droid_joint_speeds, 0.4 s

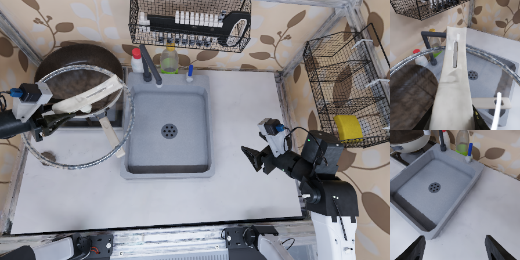R joints -3 65 74 -56 -29 -27, 298 -240 304, 62 46 -63, 59 -81 -2, 73. L joints 17 92 99 -66 59 58, 377 273 343, 51 -74 -44, -84 -54 -5, 39. Camera 143 9 862, 32 -13 -94, -4 -99 12

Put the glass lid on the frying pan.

[0.00, 0.01, 0.02, -0.02, 0.01, -0.01, 0.22, 0.07, 0.19, 0.13, 0.31, -0.12, -0.30, 1.00]
